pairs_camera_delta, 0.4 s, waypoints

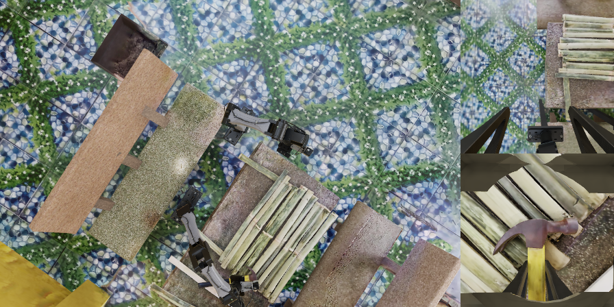R 68 662 1950, 38 -7 92, 12 99 3, 26. L 296 -36 1705, 40 27 88, -56 83 0, 92. Camera 2012, -2 0 -100

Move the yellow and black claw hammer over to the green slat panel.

R: position x=+53 y=-55 z=-51 rotation rx=-2.5 ry=+4.4 rz=-12.1 grip=-26 | L: position x=+0 y=+0 z=+0
